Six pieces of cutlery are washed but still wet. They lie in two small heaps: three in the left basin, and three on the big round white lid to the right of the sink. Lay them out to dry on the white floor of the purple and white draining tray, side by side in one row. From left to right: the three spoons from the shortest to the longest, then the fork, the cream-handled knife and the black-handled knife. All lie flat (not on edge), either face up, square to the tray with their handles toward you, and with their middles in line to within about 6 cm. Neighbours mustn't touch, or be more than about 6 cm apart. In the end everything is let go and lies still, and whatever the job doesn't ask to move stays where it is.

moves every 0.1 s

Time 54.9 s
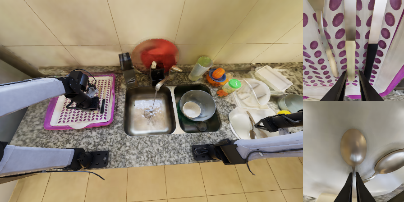C566 R658640272498600500404499472009 L422637294501600500599499510029

R506475481 L501492497
R503464488498498500491 L500484497
R490447497500494501491 L503472497499500498500
R477435501502492502491 L506460500501500497500
R453434507506486505491 L518449502504500492500
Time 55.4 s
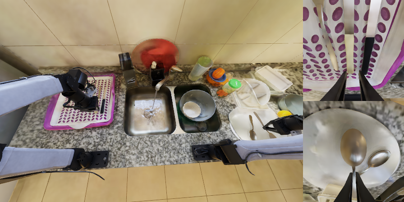C566 R658629269499600500405499469009 L423632292503600497599497510029

R435439514510481508491 L529446499504500487500
R418452520513476511491 L543449494502500482500
R407463521514473515491 L553453491501500478500
R403471520515472517491 L559456489500500474509
R405473521517471516491 L561456489500499472509
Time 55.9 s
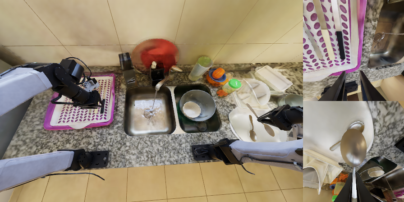C566 R632613277490599513419500442009 L438618291525597499596475509035

R405474521519471515491 L563456491499499471511
R405474521520471515491 L565455492500499471507
R406474520522470515491 L565455492499500470511
R406475519522470516491 L565454492499500469508
R407474517524470516491 L564452494498501468510
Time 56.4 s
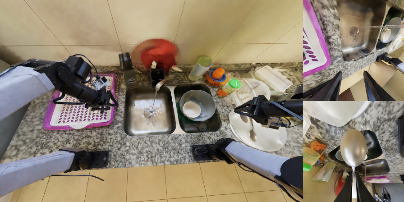C566 R599606285471592528448509415009 L459608287555583494583446510052

R407473516526469517491 L564450495498501467507
R408471514529469517491 L565448498498502467511
R411470514531470518491 L565446499499503466508
R416465516535471518491 L565442500499504464510
R421460518539472519491 L565438500498505463507
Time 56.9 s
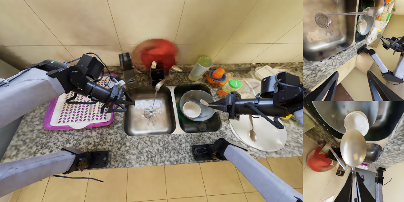C566 R565600288443574534486533406009 L481596284579559485561422514068

R426453517542474520491 L564435498497507462507
R429448516545475521491 L563434496496509462500
R435442512548476521491 L560435493496511463500
R438436510550477522491 L557436490495513464500
R445429506552480523491 L555436489497513466500
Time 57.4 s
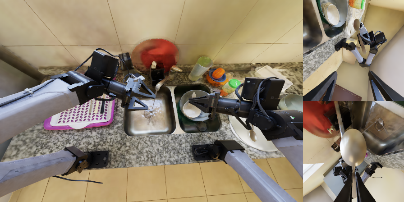C566 R540590289419543539504572430009 L503581282594524475530407520073

R449423501554482524491 L556434488499512467500
R460424497551486523491 L556443485500511472500
R468426494548490523491 L557452480500509476500
R480435495540495519491 L551458478502507481500
R487443495534498517491 L541463480503503484500
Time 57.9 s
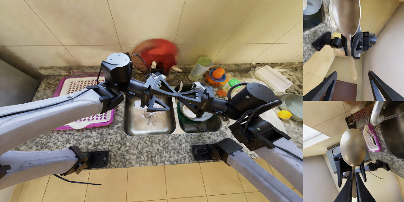C566 R525576287406507534495594467009 L521572277593504463514404523073

R495453498525500513491 L524468491505499488500
R499464499519501509491 L512472501505497490500
R501488500507501504491 L507491506501496496500
R500510501498501499491 L507507507497496501500
R500511500 L507507506497497501500
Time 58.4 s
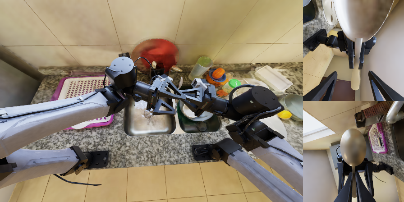C566 R523574288406500534491596474009 L524571275593501462512404525073

R500504500 L506503504498497500500
R500495499 L504499503
R500491498504500502491 L504496502501497498500
R500491498505500502491 L504496502501497498500
R500491498505500502491 L504497502501497498500
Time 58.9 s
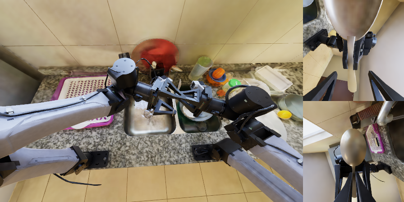C566 R523577288406503535493595470009 L525572275593502463513405528073

R500490498505500502491 L503496502502497498500
R500489498505500502491 L503496502502498498500
R500489498505500502491 L503496502502498498500
R500489498505500502491 L504496501502498498500
R500489498505500502491 L504496501502498498500
R500489498505500502491 L504496501502498498500
R500489498505500502491 L503496502502498498500
R500489498505500502491 L504496502502498498491
R500490498504500502491 L505496501502498498491
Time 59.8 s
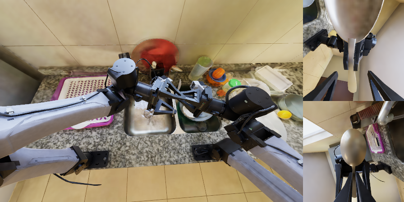C566 R523576288406503535492595471009 L525572276593502463513405528070

R500491499504500502491 L505496501502498498486
R500493500503500501491 L506496501502498498491
R500493500503500501491 L505496501502498498460
R500493500503500501491 L505496500502498498460
R500493500503500501491 L505496500502499498461
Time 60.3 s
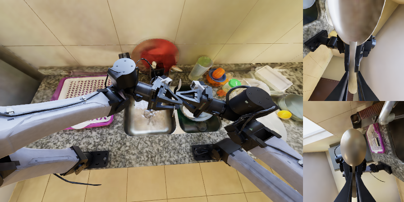C566 R523576288406502535492596472009 L525572276593502464513405528019

R500493500503500501491 L505496500502499498480
R500494500 L505495500502499498484
R500494500 L505495500502499498484
R500494500 L505495500502499498484
R500494500 L505495500502499498490
R500494500 L505495500502499498490
R500494500 L505495500502499498490
R500494500 L504495500502499498490
R500494500 L504495500502499498490
R500495500 L504495500502499498490
R500495500 L504496500502499498490
R500495500 L504496500502499498490
R500495500 L504496500
R500495500 L504496500
R500495500 L504496500
R500495500 L504496500
R500495500 L504496500
R500495500502499501526 L504496500
R500496500502499501526 L504496500
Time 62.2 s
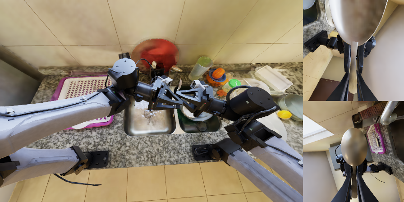C566 R523575288406501535491596474024 L526572276594502465512405528017

R500496500501500501520 L503497500
L498494503
R500503500 L496493504
R500503500 L496493503
R512505496497500498500 L484494507
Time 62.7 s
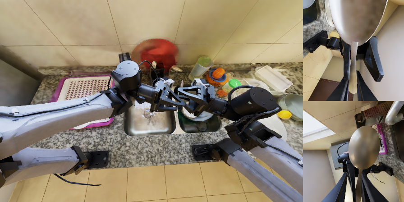C566 R524573288406499535490597477034 L527573275594502465512405528017

R524506492497500497500 L474494509502500499490
R541517493496503485500 L453500512506497506490
R550530494493503473500 L435507511508496513490
R556548493487503462500 L420514503512495521490
R559566488480502456500 L414522495513496527490
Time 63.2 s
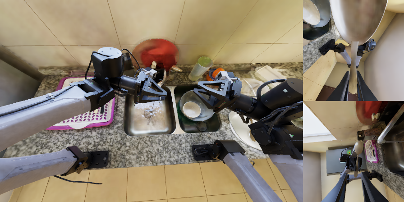C566 R539568292413508549503599489034 L514572284597511477516404521017

R572578483476503451500 L409533493512496533490
R587578477476504447500 L396541491511494538490
R599572468477503445500 L384544490511493542490
R605569459477500444500 L375542487512494545490
R603564448475496448500 L374540482510496546490
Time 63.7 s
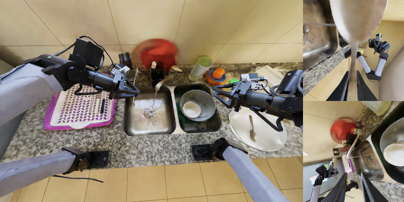C566 R571587298444556561550581471034 L484585294587550497550414512017

R596557442474492453500 L379539477507499545490
R584549440474489461500 L394535473502503540490
R570540445476486469500 L411531474499505535490
R560533451478486477500 L418526481498505532490
R560529457480488481500 L419526489497503531490
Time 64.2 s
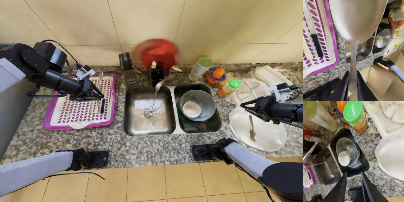C566 R609600286483586547582539458034 L447598294554584508583446510017

R563528459482491484500 L419528493495502529490
R565526464484491484500 L420529495493502529490
R567528466485491486500 L421530497492502528490
R567529467486492487500 L421530502494502528490
R553537471488493491500 L431532503495502524490
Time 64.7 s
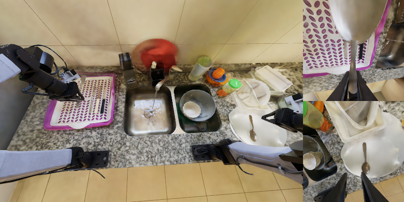C566 R640609275505595531590509458034 L415611297518598503598482513017

R539543476490494494500 L441534502495502520490
R516544484493495500500 L463533498496502512490
R499546489494496504500 L482533492496502505490
R486538490495498508500 L494524487496501501490
R482527491496499510500 L499515486496501499490
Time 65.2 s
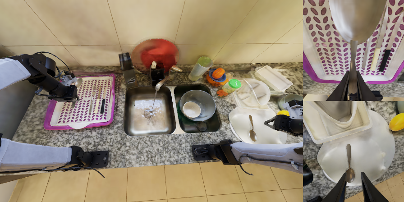C566 R654620271517595526592494462034 L400622301499600503599501511017

R481520492497500510500 L500508487496500498490
R478519492497500511500 L502507485495500497490
R476520491497500512500 L504507483494499496490
R475520491496500513500 L504507482494499496490
R474520490496501514500 L504507482494499496490
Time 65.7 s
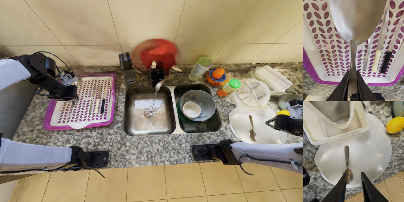C566 R656620272520594527593491463034 L400622302497600504599503510017

R474520490496501514500 L504507482494499496490
R474520491496501514500 L505507481494499495490
R474520491497501514500 L505507481494499495490
R473520491497501514500 L505507481494499495490
R474520491497501514500 L505507481494499495490
R474520491497501514500 L505507481494499495490
R473520491497501514500 L504505484494499496490
R474520491497501514500 L505502488496500497490
R473520491497501514500 L505501491497500497490
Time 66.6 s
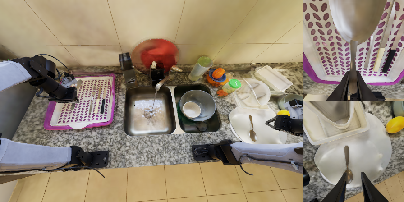C566 R656620271520594527593491463034 L399624300498600502599502511017

R473520491497501514500 L505501492497500497490
R474520491497501514500 L505500493497500497490
R474520491496501514500 L505500493497500497490
R474520491497501514500 L505500493497500497490
R474520491497501514500 L505500493497500497490
R473520491497501514500 L505500493497500497490
R473520491497501514500 L504500495498499498490
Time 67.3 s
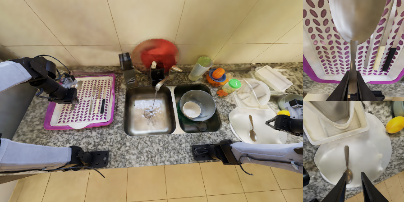C566 R656620271520594527593491463034 L400624298499600500599501510017

R474520491497501514500 L504500497
R474520491497501514500 L502500498
R474520491497501514500 L502500499
R474520491497501514500 L502500499
R473520491497501514500 L502500499
R475518491497501513500 L502500499
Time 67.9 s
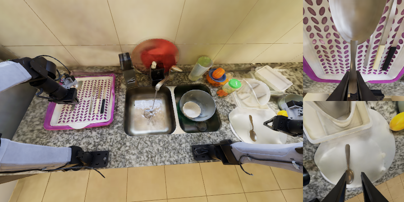C566 R655621271518595526593493463034 L400624298499600499599501510017

R478512493497500511500 L502500499
R481509494498500509500 L502500499
R481508495498500509500
R481508495498500509500
R481508495498500509500
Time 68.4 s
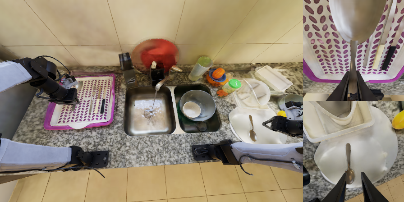C566 R654623271516595525593494463034 L400624298500600499599500511017

R481508495498500509500
R481508495498500509500
R483508495498500509500
R486506496498500507500
R491504497499500505500
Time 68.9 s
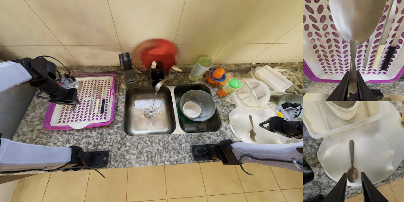C566 R651624270511596524593499463034 L400624298500600499599500511017

R494501498
R495501499
R495501499
R496501499
R496501499
R496509502500499502506 L500502501
R495517504501498502506 L499506502
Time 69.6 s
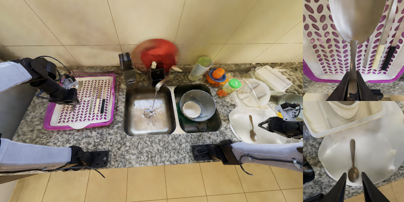C566 R650626269509597523593500463038 L400624297500600499599500511017

R496524506501498502500 L499509503501501499490
R500525508502497500500 L498511505
R506521509502498498500 L497518508
R508518509503498496500 L496524510
R508514509503498496500 L496527510
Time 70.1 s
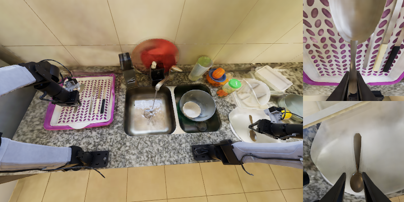C566 R647636269504598522593505463040 L401629296501600498599499511017

R507512509503498496500 L495527510
R508510509503498496500 L495523511503501501490
R507509508503498496500 L495520511503501501490
R506508508503498497500 L495517511503501501490
R505507508503498497500 L496515510503501501490
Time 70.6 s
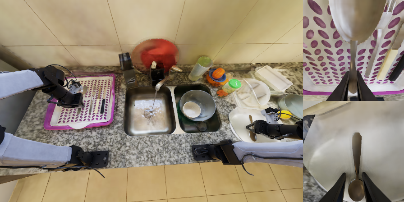C566 R648639269505597522593504463040 L401635297501600498599499511017

R505506508502498497500 L496512509
R504506508502498497500 L496509508
R504506508502498497500 L497508507
R504506508502498497500 L497508507
R504506508502498498500 L497507506
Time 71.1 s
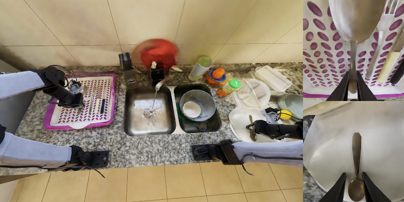C566 R648639269505597522593503463040 L401636297501600499599499511017

R504506508502498498500 L497507506
R504506508502498498500 L497507506
R504506508502498498500 L497507506
R504506508502498498500 L497507506
R504506507502498498500 L497506505
R504506508502498498500 L498503504
R504506508502498498500 L498501503
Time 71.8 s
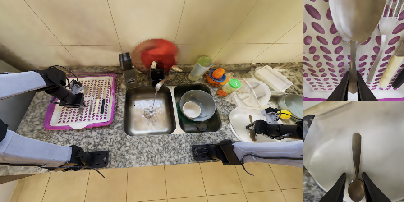C566 R648639269505597522593503463040 L400637298501600500599499511017

R504506508502498498500
R504506507502498498500
R504506508502498498500
R504506508502498498500
R504506507502498498460 L500500500499501500514
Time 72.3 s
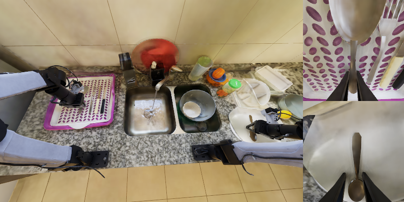C566 R649639269506597522593503463028 L400638299501600500599499511018

R504506508502498498460 L500500500500501500513
R501506507502498499483 L499499500500501500511
R497506506502498501492
R497506506502498501492
R497506506502498501492
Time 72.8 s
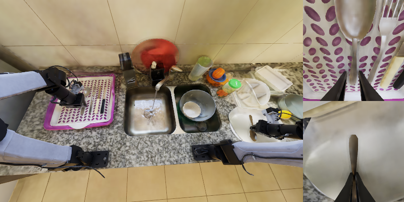C566 R650640269508597523593501463008 L400638299501600500600499510029

R497494506 L500488500
R497482506 L500478500
R488462506503499502492 L509462499502504497500
R480443507503500503492 L518447499505508495500
R464428509505503505492 L537440495511517491500
R451424511506505508492 L554440491515524487500
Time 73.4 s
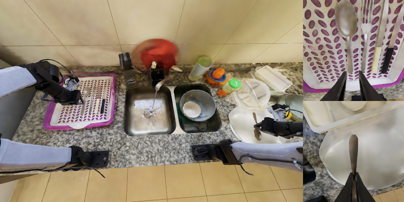C566 R646630270506597523593503465008 L403628299504600504600496505029

R432434512505507514492 L568448488517531484500
R421444512504508519492 L574459483517534482500
R414451513502509522492 L574469479517535482511
R413454513501510523492 L572471480520535482511
R412457513500510524492 L570470483523535483513
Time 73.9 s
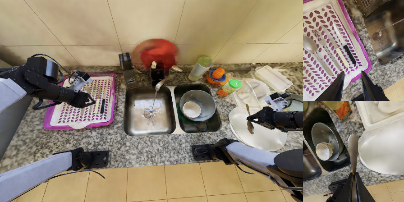C566 R617610276489596526590521462008 L429612295530593523589481459041

R411459512498510525492 L569468486526534483508
R411462511497510527492 L567468488529533484512
R411464510495511527492 L566467491532532484508
R411466508493511528492 L564466492535530484511
R411466508492511529492 L563464494537529484508
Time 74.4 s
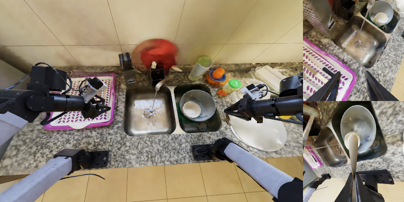C566 R583601282461590519581543460008 L453604288556576533562487422059

R412463507491511531492 L562459496540527483511
R412461508490510532492 L562453498543526482508
R412457507489508534492 L561446499546523481510
R413454509489507535492 L561441499548520480506
R414448508488504537492 L560434498550517478500
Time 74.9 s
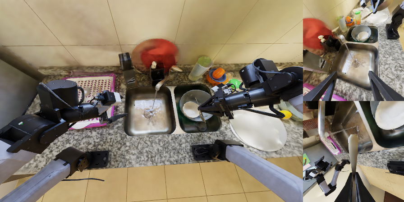C566 R549593281432574503563560451008 L476594284580547537531520407073

R414444507487501539492 L558429498552513476500
R416438503486497541492 L556423500553508473500
R418432499485494542492 L555418501554504469500
R430435495485492538492 L553424507546500471500
R441441492485491534492 L550433512538496473500
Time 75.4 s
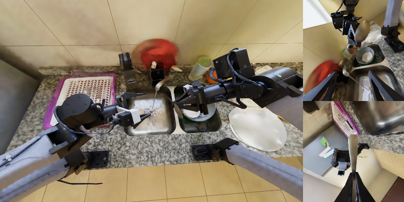C566 R521579279411543487542570442008 L499581281593512533521556420073

R458450494487493527492 L539441515528494477500
R469456495491493521492 L530440515521493480500
R482463498496495516492 L516437512517494481500
R490470498500496511492 L507444507514495484500
R496489499498499505492 L501481504504496494500
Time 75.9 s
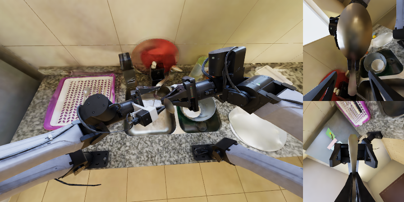C566 R510570278405522479530568433008 L511576285593496536529567431073

R498504499495501499492 L501513503496497503500
R498505499496500499492 L502514503496497503500
R498500499 L501510502497497502500
R498494498
R499492498 L499496500
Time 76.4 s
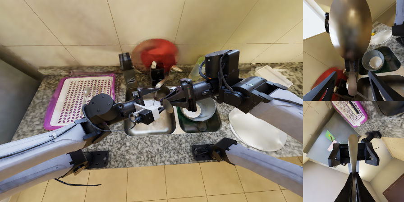C566 R510573278405522478531564429008 L512580286593502537527565429073

R499492498 L499495499500498498500
R499492498 L499495499500498498500
R499492498 L499495499500498498500
R499492497 L499494499501498497500
R499492498 L499493499501498497500
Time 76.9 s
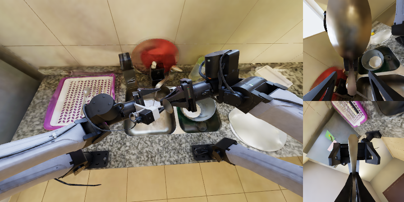C566 R509573278405522478531563429008 L512581286593503537526565429073

R499492498 L499493499501498497500
R500492499 L500492499501498497500
R500492499502500502492 L500493499501498497500
R500492499503500502492 L499493499501498497500
R500492499503500502492 L499493499501498497460
R500492499503500502492 L500492499501498497460
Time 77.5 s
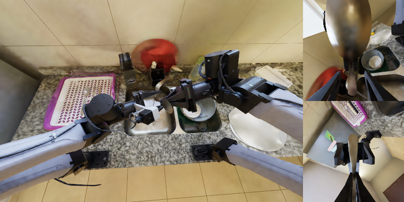C566 R509573278405522478532563429008 L512581286593503537526565429055

R500492499503500502492 L500492499501498497460
R500492499503500502492 L499493499501498497466
R500493499503500502492 L499492499501498497475
R500492499503500502492 L500493499501498497484
R500492499503500502492 L500493499501498497484
R500493499503500502492 L500493499501498497484
R500492499503500502492 L500493499501498497490
R500492499503500502492 L500493499501498497490
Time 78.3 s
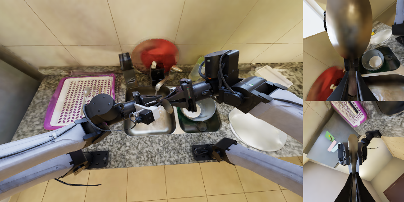C566 R509573278405522478532562429008 L512581286593503537527565429017

R500493499503500502492 L500493499501498497490
R500492499503500502492 L500493499501499497490
R500492499503500502492 L499493499501499497490
R499492499504500502492 L499493499
R499492499504500502492 L499493499
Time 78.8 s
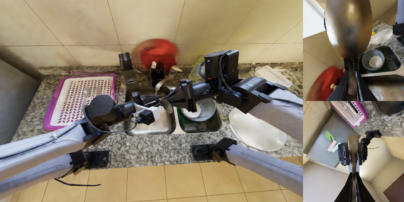C566 R509573278405522478532562428008 L512581286592502539528565429017

R500492499504500502492 L500493499
R500492499504500502492 L500493499
R500492499504500502492 L500493499
R500492499503500502492 L500493500
R500492499503500502492 L500493499
R500492500503500502492 L500493499
R500492500503500502526 L500494500
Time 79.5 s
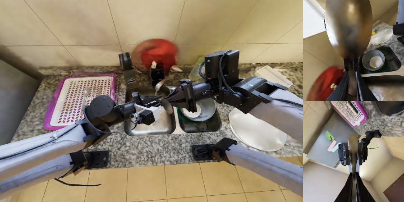C566 R509573278405522478532562428011 L512581286592502539529565430017

R499493499503500502526 L500494500
R499493499503500502519 L499494500
R500493500503500502500 L499494500
R500494500503500502500 L499494500
R500495500503500501500 L499494500
R507495503 L488495496
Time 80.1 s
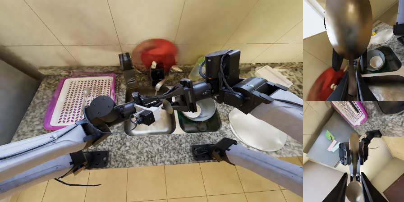C566 R509572278405522478531563429032 L512581286592502539529565430017

R515495506 L478495491499500499490
R525497507507500499500 L459499488492499502490
R533497508512500497500 L445503488485498506490
R533502502519498493500 L433518491472496512490
R532508495524497490500 L430536490461496518490
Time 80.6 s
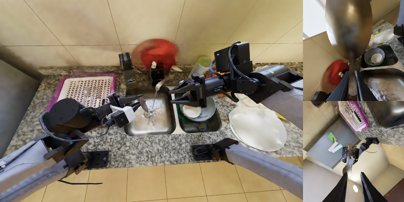C566 R519572283405528485531572438032 L492576284588505547535560428017

R530513490527496486500 L432551491451495521490
R529515490530496483500 L435551490447494520490
R529512491532495481500 L437545487446492516490
R530509492534494480500 L439540483448490513490
R531510494533494479500 L442535482451488511490
